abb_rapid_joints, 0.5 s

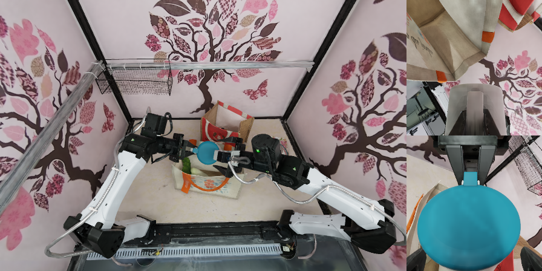R joints 54 63 68 -26 -4 -42, 206 -4 361, 49 79 -37, 77 -19 60, 95. L joints -21 73 83 -58 45 -98, 237 87 344, 19 -83 -53, 78 -20 59, 14. Camera -131 68 878, 64 -2 -77, -3 -100 1
T_ROB_R: MoveAbsJ [53.6,63.4,67.8,-26.3,-4.4,-42.4], vmax, fine, tool0;
T_ROB_R: g_MoveTo 95.5;
T_ROB_L: MoveAbsJ [-21.4,72.6,82.5,-58.1,45.3,-97.7], vmax, fine, tool0;
T_ROB_L: g_MoveTo 13.7;

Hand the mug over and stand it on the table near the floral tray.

T_ROB_R: MoveAbsJ [54.3,67.8,67.5,-20.7,-3.9,-41.7], vmax, fine, tool0;
T_ROB_R: g_MoveTo 96.4;
T_ROB_L: MoveAbsJ [-21.3,72.5,82.7,-58.5,45.3,-97.7], vmax, fine, tool0;
T_ROB_L: g_MoveTo 0.0;
